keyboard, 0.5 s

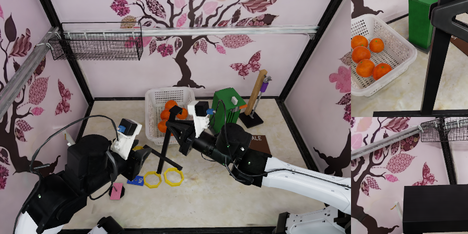R -16 464 371, -84 -7 54, 51 26 82, 8. L -100 491 310, 51 43 74, 82 0 -57, 45. Camera 873, 0 76 65, 100 1 0

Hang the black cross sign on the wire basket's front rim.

R> a5 r8 w15 k10 e1 j6 x8 L> d1 s1
